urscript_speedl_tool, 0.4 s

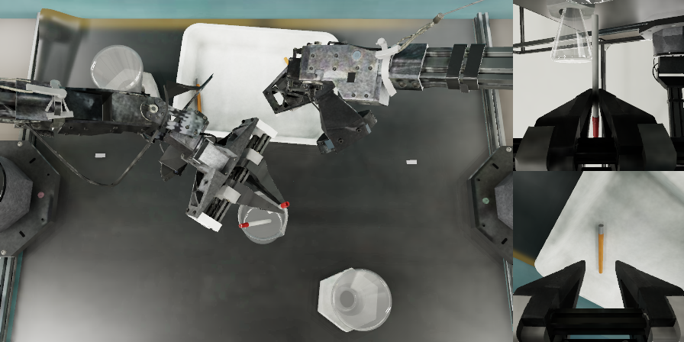R 80 739 357, 5 94 32, -86 21 -47, 30. L 20 619 121, 75 50 -43, 50 0 86, 4. Camera 813, -1 96 26, 100 1 0

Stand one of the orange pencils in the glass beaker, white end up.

speedl(in_tool([0.007, 0.011, 0.113, 0.00, -0.01, 0.01]), a=5) # right
rq_move(141) # right
speedl(in_tool([0.157, 0.002, 0.043, 0.02, 0.01, -0.02]), a=5) # left
rq_move(255) # left
